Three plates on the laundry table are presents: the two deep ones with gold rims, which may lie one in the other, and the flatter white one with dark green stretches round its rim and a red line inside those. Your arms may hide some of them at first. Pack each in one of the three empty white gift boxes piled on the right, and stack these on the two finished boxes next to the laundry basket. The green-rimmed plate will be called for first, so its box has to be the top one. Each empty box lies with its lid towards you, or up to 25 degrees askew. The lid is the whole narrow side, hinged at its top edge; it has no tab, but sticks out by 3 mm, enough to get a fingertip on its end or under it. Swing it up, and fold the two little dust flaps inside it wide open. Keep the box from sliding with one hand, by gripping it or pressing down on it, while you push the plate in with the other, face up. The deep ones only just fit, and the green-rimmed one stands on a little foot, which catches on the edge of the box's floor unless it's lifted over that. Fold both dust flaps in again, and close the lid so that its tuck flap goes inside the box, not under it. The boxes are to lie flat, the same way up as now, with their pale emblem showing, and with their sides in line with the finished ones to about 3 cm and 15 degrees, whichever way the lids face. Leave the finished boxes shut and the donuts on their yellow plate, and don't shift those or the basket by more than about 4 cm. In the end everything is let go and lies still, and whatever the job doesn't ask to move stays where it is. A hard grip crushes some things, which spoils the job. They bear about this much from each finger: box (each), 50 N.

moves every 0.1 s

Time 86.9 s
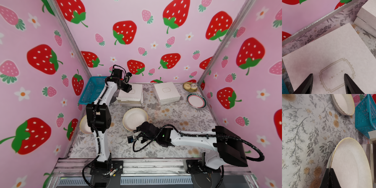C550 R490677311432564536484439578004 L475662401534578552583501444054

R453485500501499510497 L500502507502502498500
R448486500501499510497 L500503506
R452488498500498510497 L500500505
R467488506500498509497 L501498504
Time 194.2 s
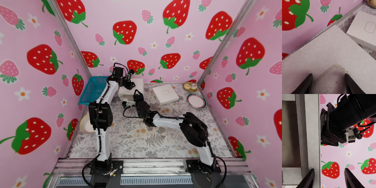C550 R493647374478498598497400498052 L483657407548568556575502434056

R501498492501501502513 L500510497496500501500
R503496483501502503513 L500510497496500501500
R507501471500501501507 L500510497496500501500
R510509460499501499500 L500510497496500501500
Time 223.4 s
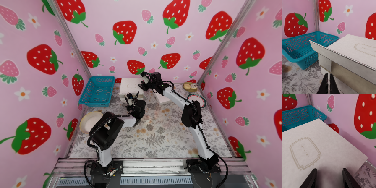C550 R499657407427543554559499581045 L471662373437509577577496563005

R501510498497501498500 L494513508496495503500
R501510498497501497500 L495513508496495503500
R501510498497501497500 L495511508497496502500
R501510498497501498500 L496511507497496502500
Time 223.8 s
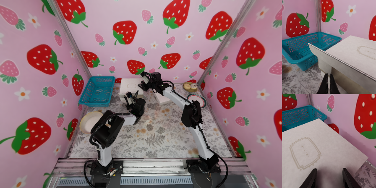C550 R499657407427543554559499581045 L469662375434508575575496566005

R501509498498501498500 L497512504496497502500
R501509498498501498500 L499512503496498503500
R501510498497501498500 L500513502496499503500
R501510498497501497500 L500513501496499503500
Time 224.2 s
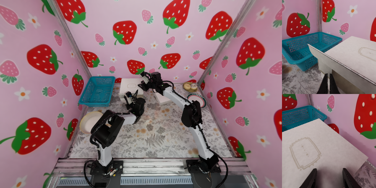C550 R499657407427543554559499581045 L469662376434508574574496567005

R501510497497501497500 L500513501496499503500
R501510498497501498500 L500510501496499502500
R501509498498501498500 L500505501
R501509498498501498500
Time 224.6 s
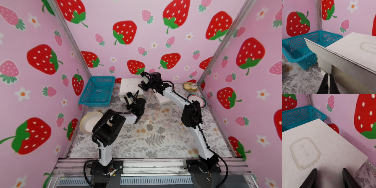C550 R499657407427543554559499581045 L469665376433510574574500567005

R501510498497501498500
R501511497497501497500
R501510497497501497500
R501510498497501498500
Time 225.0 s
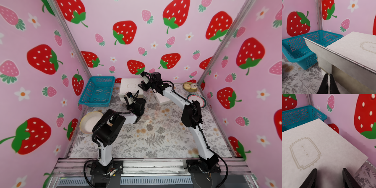C550 R499657407427543554559499581045 L469665376433510573574500568005

R501509498497501498500
R501509498498501498500
R501509498497501498500 L500499500501500500516
R501510498497501498500 L500500500501500500516
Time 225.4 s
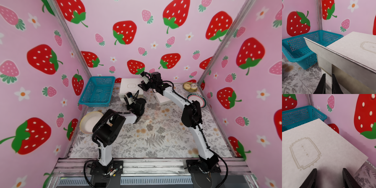C550 R499657407427543554559499581045 L469665376433510573574500568015

R501510497497501497500 L500499500501500500509
R501510498497501498500
R501510498497501498500
R501509498498501498500
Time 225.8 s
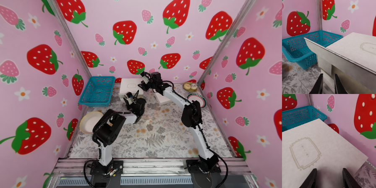C550 R499657407427543554559499581045 L469665376433509573573499568020

R501510498497501498500 L500500499499500501517
R501510498497501497500 L500501499499500501517
R501510497497501497500 L500501499499500500509
R501510498497501498500
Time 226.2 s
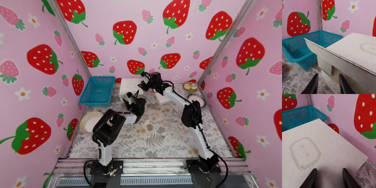C550 R499657407427543554559499581045 L469665376432509573573499568036

R501509498498501498500
R501509498498501498500
R501509498497501498500 L500500500500500500516
R501510498497501497500 L500500500501500499516
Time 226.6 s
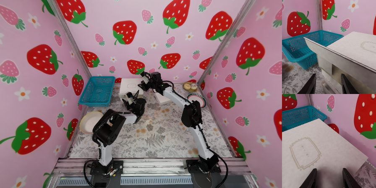C550 R499657407427542554559499581045 L469665376432510573573500568048

R501510497497501497500 L494499501501499499509
R501509498497501498500 L488499502501498499500
R501508498498501498500 L483499503501496500500
R501509498498501498500 L482499503500496500500
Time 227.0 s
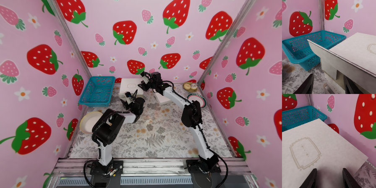C550 R499657407427542554559499581045 L465665377430510571571500570052

R501509498498501498500 L486500502
R501510498497501498500 L489500501500498500500
R501510497497501497500 L492500501
R501510498497501497500 L494500501
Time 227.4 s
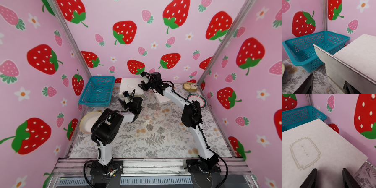C550 R499657407427542554559499581045 L461665377428510568569500573052

R501510498497501498500 L496499499500500500496
R501509498498501498500 L497499498
R501509498498501498500 L498499495500500500492
R502510498497501498500 L497499492500500500494
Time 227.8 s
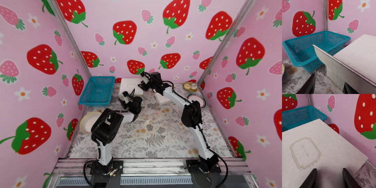C550 R498657407427542554559499581045 L461666377428510568569500573045

R502510498497501497500 L496498489500500500492
R503510498497501497500 L496496487500500500495
R502510498497501497500 L498492489
R502509499498501498500 L499492492
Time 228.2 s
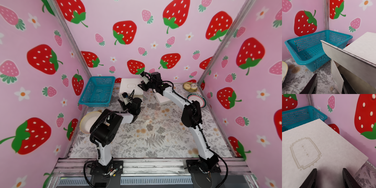C550 R498657407427542554559499581045 L460666375427510568568501573039

R502509499498501498500 L499493495
R502509499498501498500 L499495495
R503510498497501497500 L499495496
R503510498497501497500 L500495496
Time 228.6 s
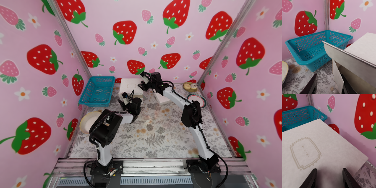C550 R498657407427542554559499581045 L459666374427510568568501573039

R503510498497501497500 L500495497
R502509499497501498500 L500496498
R502509499498501498500 L500498499
R502509499498501498500 L501500499
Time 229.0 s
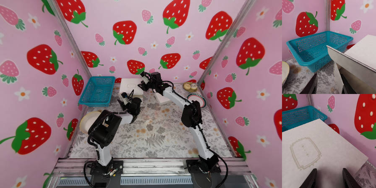C550 R498657407427542554559499581045 L459665374427510568568500573039

R502509499498501498500
R503510498497501497500
R502511498497501497500
R503510498497501497500
R502509499497501498500
R502509499498501498500
R502509499498501498500
R502509499498501498500 L499500497501500500494
R502510498497501497500 L497499494501500500494
R503510498497501497500 L494498492502501499492
R503510498497501497500 L493495493503501498495
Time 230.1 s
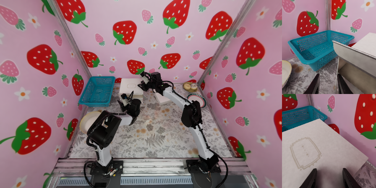C550 R498657407427542554559499581045 L458665371427510568568501573030

R502509499498501498500 L489494495504501498500
R502509499498501498500 L487494496503502498500
R502509499497501498500 L480497500
R503510498497501497500 L474497505501501500500
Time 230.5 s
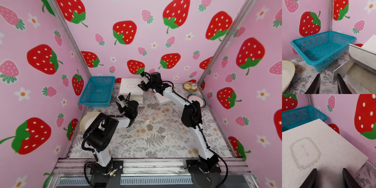C550 R498657407427542554559499581045 L453665368427510568568499573029

R503510498497501497500 L479500502499499502500
R502509499498501498500 L487503496496498504500
R502509499498501498500 L508501488498501502500
R502509499498501498500 L522497482501502499500
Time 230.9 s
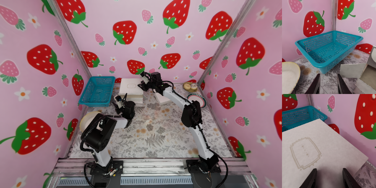C550 R498657407427542554559499581045 L450665366426510567567502574029

R502510498497501497500 L527495482502503498500
R503510498497501497500 L515500484499508501500
R503510498497501497500 L498507486494512506500
R502509499498501498500 L489511487490516510500
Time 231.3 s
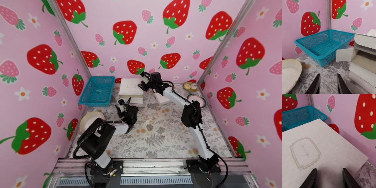C550 R498657407427542554559499581045 L455666359432511573574505567029

R502509499498501498500 L491506492489520511500
R502509499498501498500 L494502495489522511500
R503510498497501497500 L497502496489524511500
R502510498497501497500 L499505496489525511500
